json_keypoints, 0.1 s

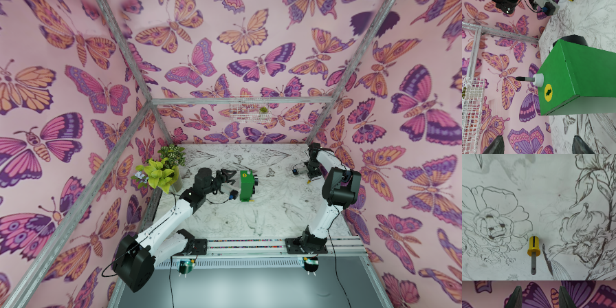R 375 -433 91, 3 -26 -97, 100 4 2, 32. L 268 62 258, 53 -80 -29, -35 11 -93, 56. Camera -114 77 889, 65 0 -76, -1 -100 0
{"right": {"points": [371.0, -402.5, 206.8, 349.0, -434.2, 90.2, 401.1, -432.2, 91.5]}, "left": {"points": [205.2, 158.2, 292.7, 255.2, 66.4, 222.7, 281.4, 58.1, 293.2]}}

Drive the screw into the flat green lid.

{"right": {"points": [369.5, -404.1, 204.9, 345.4, -435.5, 88.7, 396.9, -433.5, 88.9]}, "left": {"points": [205.3, 158.2, 292.9, 255.2, 66.3, 222.7, 281.6, 58.0, 293.6]}}
